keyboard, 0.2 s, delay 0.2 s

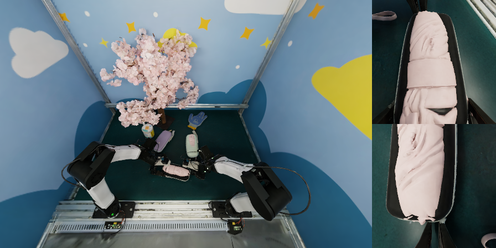R 54 779 240, -53 85 0, 21 13 97, 10. L -111 776 264, 73 65 -23, -28 -3 -96, 80. Camera 803, 1 78 63, 100 -2 0

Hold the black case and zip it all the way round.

R> a1 w4 i4 q7 x2 L> x41
